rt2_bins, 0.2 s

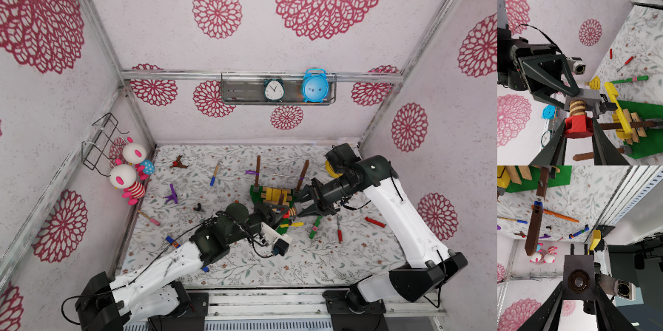R 210 -84 311, -12 73 -67, -99 -15 1, 39. L 205 -39 300, 42 -89 -17, -25 7 -97, 33. Camera -93 83 909, 62 -3 -79, -2 -100 2

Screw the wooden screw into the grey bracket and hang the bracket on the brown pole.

0 128 128 128 128 128 128 255 128 128 130 128 120 128 255
